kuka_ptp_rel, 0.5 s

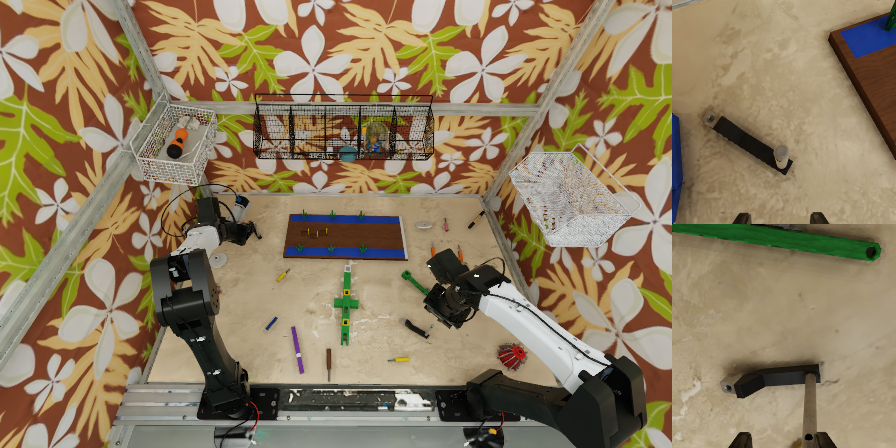R joints 25 69 54 -65 1 67, 199 -212 111, 14 4 -99, -65 -75 -13, 30. L joints 15 110 78 -19 26 29, 494 362 98, 64 -27 -72, -39 -92 0, 29. Camera -109 64 874, 63 0 -78, 0 -100 1

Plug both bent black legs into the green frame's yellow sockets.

R: PTP_REL {A1 2.64, A2 3.70, A3 2.88, A4 -4.27, A5 -0.83, A6 6.12}
R: GRIP(28.7)
L: PTP_REL {A1 0.01, A2 -0.03, A3 0.09, A4 -0.12, A5 -0.01, A6 0.00}
L: GRIP(29.0)
